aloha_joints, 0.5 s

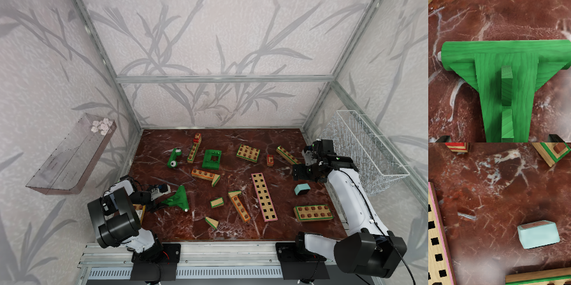R joints -7 71 67 -65 0 -1, 268 -338 190, 36 -4 -93, -10 -100 0, 84. L joints 30 88 41 -52 43 107, 221 299 52, 24 -66 -72, -95 -30 -4, 66. Camera -116 56 886, 64 0 -77, -1 -100 -1
[0.525, 1.543, 0.711, -0.910, 0.757, 1.869, 0.71, -0.120, 1.239, 1.173, -1.138, -0.004, -0.023, 0.89]

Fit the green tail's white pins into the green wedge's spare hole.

[0.456, 1.627, 0.620, -0.699, 0.771, 1.782, 0.72, -0.120, 1.239, 1.173, -1.138, -0.004, -0.023, 0.89]
